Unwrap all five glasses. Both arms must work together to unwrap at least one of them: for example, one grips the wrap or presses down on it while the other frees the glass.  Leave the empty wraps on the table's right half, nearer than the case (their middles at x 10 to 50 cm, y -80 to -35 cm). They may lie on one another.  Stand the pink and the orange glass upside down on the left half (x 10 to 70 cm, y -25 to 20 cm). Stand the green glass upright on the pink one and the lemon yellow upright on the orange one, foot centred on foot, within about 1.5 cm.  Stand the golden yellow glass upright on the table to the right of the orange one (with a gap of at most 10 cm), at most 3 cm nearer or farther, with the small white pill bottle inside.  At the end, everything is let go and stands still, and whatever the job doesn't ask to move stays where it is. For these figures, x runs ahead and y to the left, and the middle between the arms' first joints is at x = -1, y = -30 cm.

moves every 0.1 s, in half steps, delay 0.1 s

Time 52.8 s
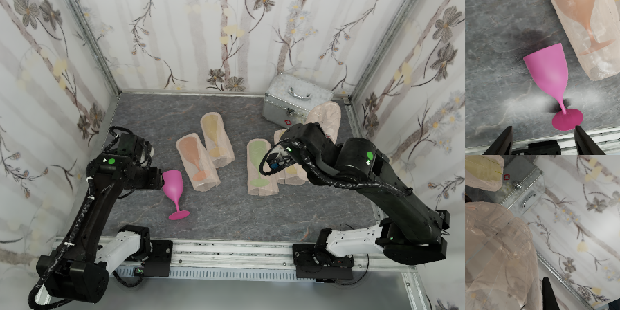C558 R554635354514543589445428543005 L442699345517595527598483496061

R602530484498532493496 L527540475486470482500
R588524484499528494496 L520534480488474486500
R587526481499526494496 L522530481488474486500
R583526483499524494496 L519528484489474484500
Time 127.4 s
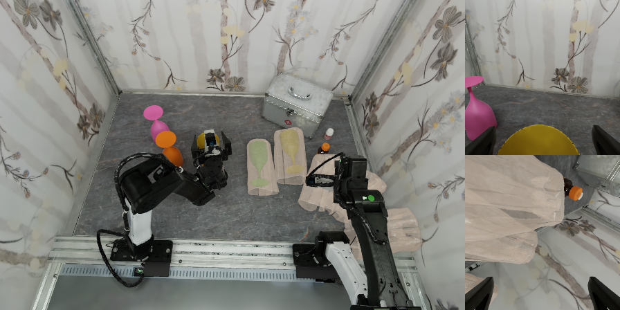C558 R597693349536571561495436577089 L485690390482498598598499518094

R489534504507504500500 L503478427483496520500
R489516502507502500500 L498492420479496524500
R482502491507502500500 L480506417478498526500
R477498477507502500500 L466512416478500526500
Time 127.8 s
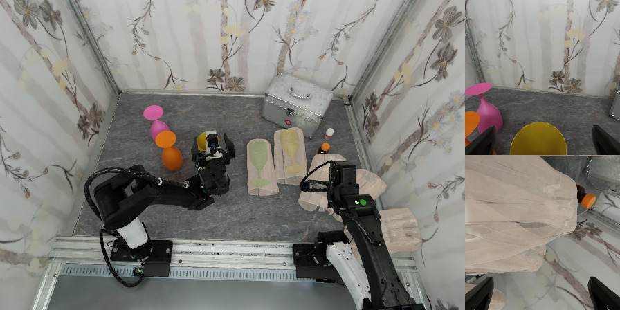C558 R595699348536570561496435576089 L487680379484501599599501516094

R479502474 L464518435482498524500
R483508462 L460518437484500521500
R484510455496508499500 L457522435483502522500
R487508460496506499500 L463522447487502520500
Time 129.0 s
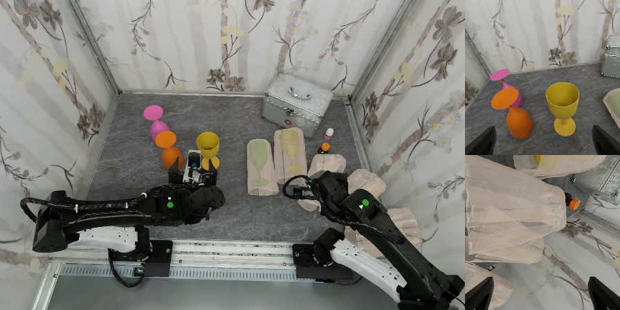C558 R585690339534568564497432574089 L476676355497521598599515500094

R506462492496500495500 L493506477486510512500
R506470492496500495500 L494504481487508510500
R506480492496500495500 L494508485493506510500
R505482494496500495500 L497504488494506508500
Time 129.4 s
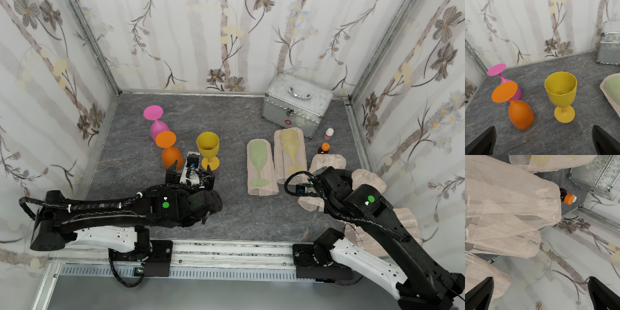C558 R586684338535569563498433574089 L475677351501530595598519493094

R504480495496498495500 L497504488494504508500
R502478497 L500502487495506506500
R502476497 L500500487495506506500
R502480494496498495500 L500500490497504508500
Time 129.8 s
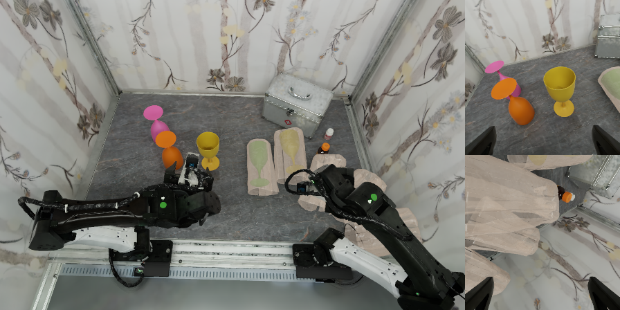C558 R586682338535569563499433574089 L474677350503533594598520490094

R502486494496498495500 L500498493498502506500
R504492495496498495500 L502498494
R504496495 L501500496
R502496497 L502500497502502507500
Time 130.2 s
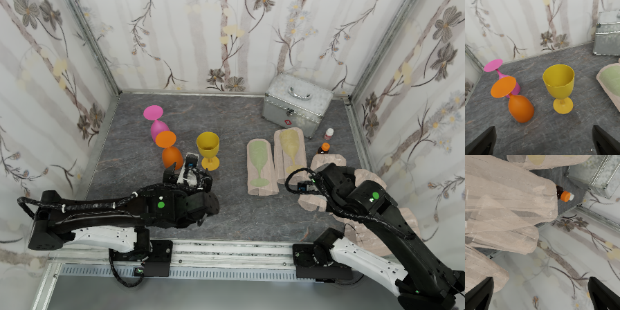C558 R586680338535569563498433574089 L474677349504535593597520488094

R502496497 L502500497502502507500
R502496497
R501496498
hold
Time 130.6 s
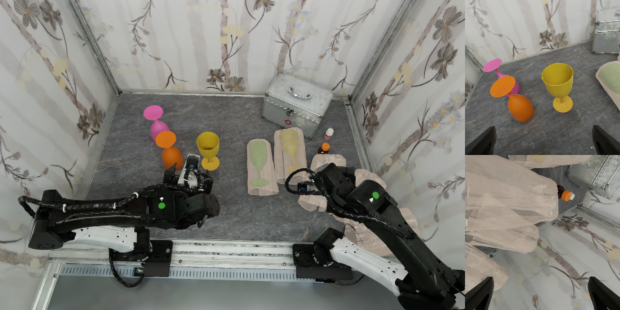C558 R586680337536569563497434575089 L474678348505536593597522487094

L499496502
L499494502
L499496502
L499496502
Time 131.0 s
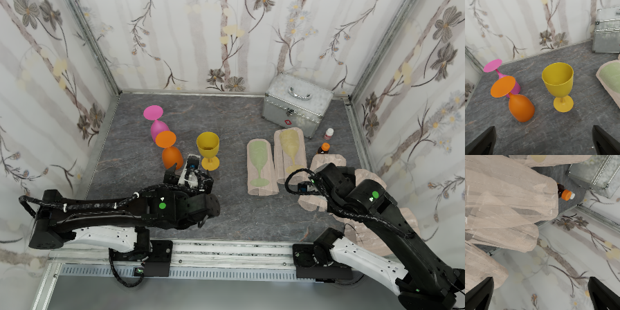C558 R586679337537569562496434575089 L474678348504536593597522487094

hold
hold
hold
hold
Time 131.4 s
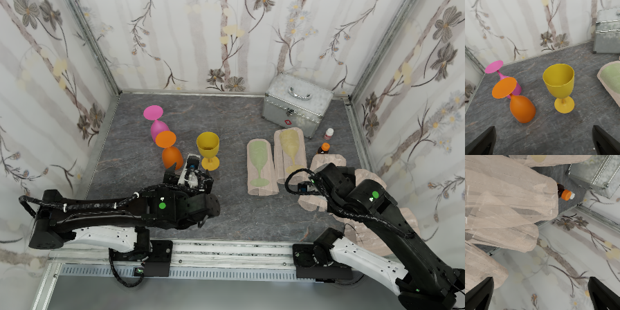C558 R586679337537569562496434575089 L474677348504535594596523487094

R501498506500502503461
R501498508502504507461
R503498520501508516479
R501498528501508526500
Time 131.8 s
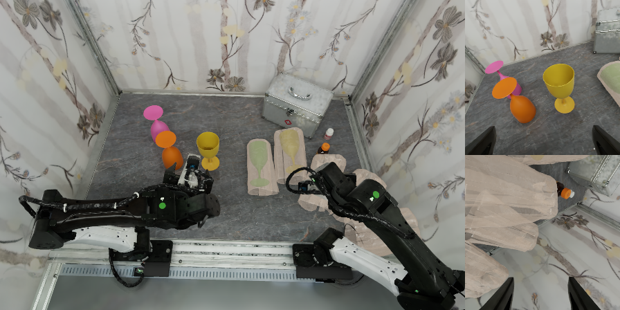C558 R587679337537569562497434575051 L474677348504535594596523487094

R498496539501508536500
R488494546503504540500
R482492557506502545500
R479492564505500549500
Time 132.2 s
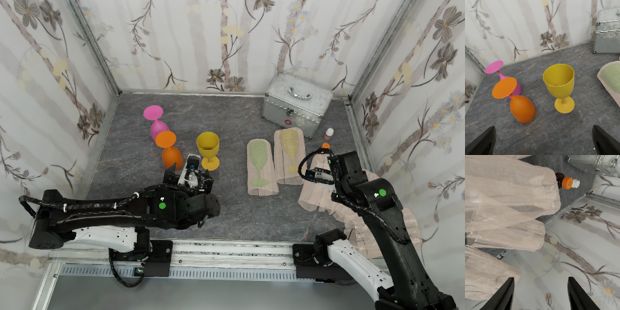C558 R591679341536575556519436574050 L474677348504535594596523487094

R484500574507502550500
R487504580510500550500
R492514587509498547500
R499518594512496544500
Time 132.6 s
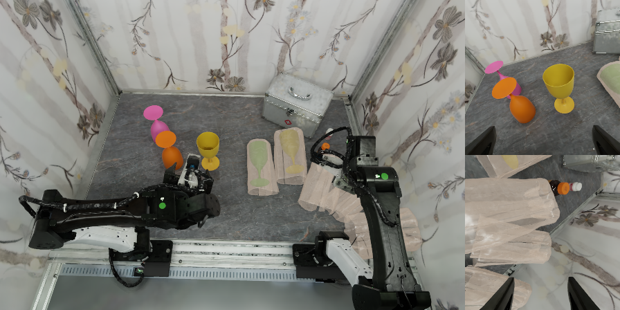C558 R593680349525582551540443572050 L474677348504535594597523487094

R496512585515494536500
R499510587516496535500
R504510588519498534500
R508510582517500533500
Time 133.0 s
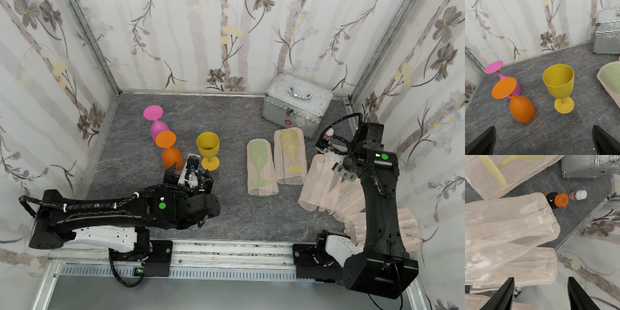C558 R596686359514586549551452571050 L474677348504535594597523487094

R512512587516502535500
R511510591518502536500
R516510595518504536500
R516516595517506538500
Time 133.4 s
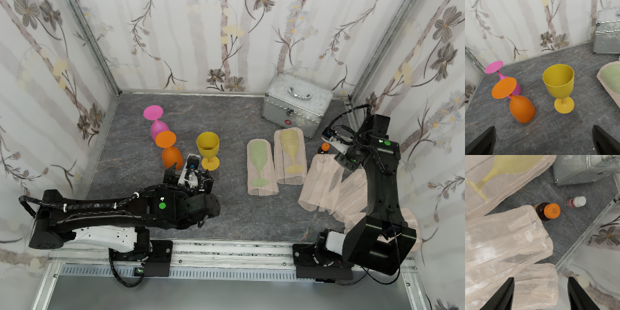C558 R600692372502587549562461568050 L474677348504535594597523487094

R517518593518508539500
R517516590518508539500
R519522587520508540500
R519526584520508540500
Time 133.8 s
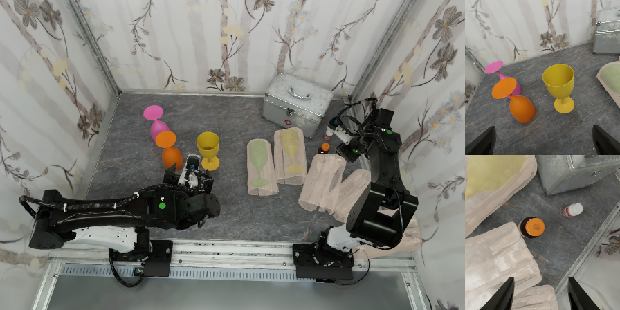C558 R604699384491586550572471562050 L474677348504535594597523487094

R520528583520508540500
R521530581523508540500
R521530581523508540500
R519524574522508537500
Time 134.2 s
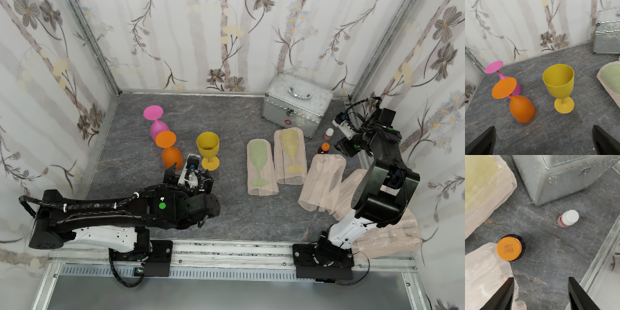C558 R609707394481582553581482556050 L474677348504535594597523487094

R517520570522506534500
R515514564521506531500
R515510556521504528500
R513506550519504524500
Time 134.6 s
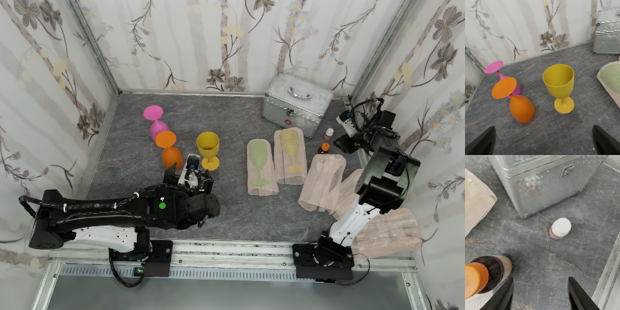C558 R612715403473577558586492550050 L474677348504535594597523487094

R510502540519502522500
R506498532516500519500
R507496528515500516500
R506496525514500515500
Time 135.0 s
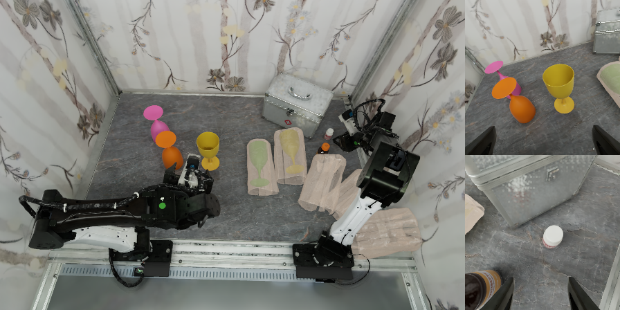C558 R613718408470573562588496547050 L474677348504535594597523487094

R506498522512500514500
R506500522512498514500
R507500520512498514500
R507498518510498513500
